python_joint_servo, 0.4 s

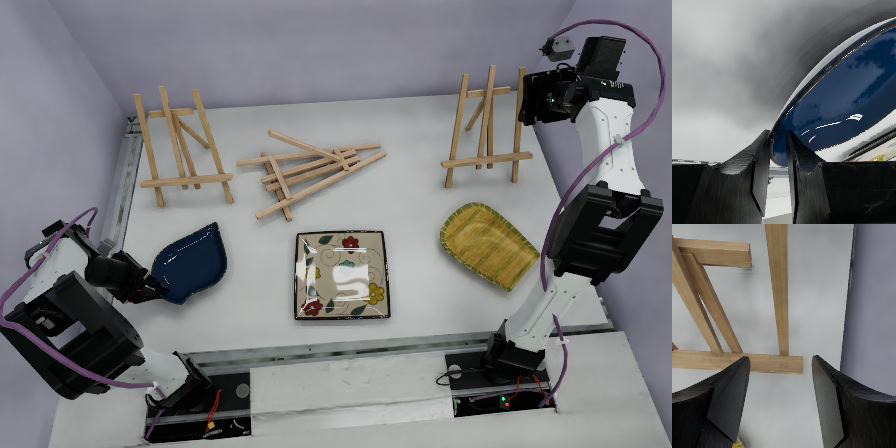R joints -21 112 109 -41 -15 -20, 502 -457 211, 74 0 -67, 7 -99 8, 50. L joints 37 90 56 -57 18 -10, 213 397 48, 17 -25 -95, 71 -64 29, 13. Camera -95 26 884, 47 -3 -88, -8 -100 -1
right.servo_j([-0.364, 1.956, 1.908, -0.718, -0.256, -0.345])
right.gripper.move(0.050)
left.servo_j([0.645, 1.571, 0.978, -0.987, 0.310, -0.173])
left.gripper.move(0.013)

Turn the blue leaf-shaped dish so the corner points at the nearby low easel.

left.servo_j([0.662, 1.482, 0.852, -0.803, 0.255, -0.552])
left.gripper.move(0.000)
